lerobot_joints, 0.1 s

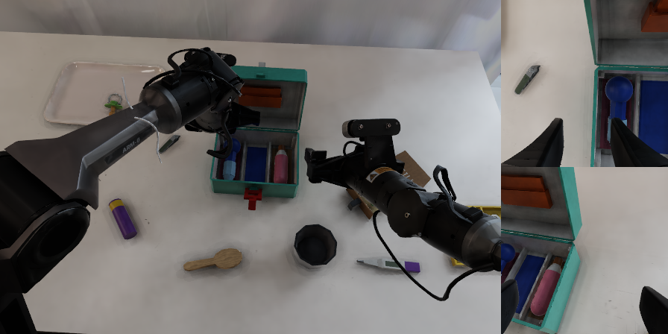R joints 21 86 -37 32 -9 -13, 356 -129 143, 74 29 -60, 22 -96 -20, 96. L joints -37 112 -92 18 60 -43, 410 100 140, 34 12 -93, 2 -99 -12, 35. Camera 6 10 693, 50 2 -87, 5 -100 1
{"right_j1.pos": 21.0, "right_j2.pos": 85.8, "right_j3.pos": -37.3, "right_j4.pos": 31.8, "right_j5.pos": -8.7, "right_j6.pos": -13.2, "right_grip.pos": 96, "left_j1.pos": -37.2, "left_j2.pos": 112.3, "left_j3.pos": -92.2, "left_j4.pos": 18.2, "left_j5.pos": 60.1, "left_j6.pos": -42.6, "left_grip.pos": 35}

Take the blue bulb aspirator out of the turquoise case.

{"right_j1.pos": 14.9, "right_j2.pos": 82.0, "right_j3.pos": -36.2, "right_j4.pos": 30.4, "right_j5.pos": 2.8, "right_j6.pos": -14.0, "right_grip.pos": 97, "left_j1.pos": -40.4, "left_j2.pos": 117.9, "left_j3.pos": -94.2, "left_j4.pos": 18.6, "left_j5.pos": 62.0, "left_j6.pos": -45.9, "left_grip.pos": 34}
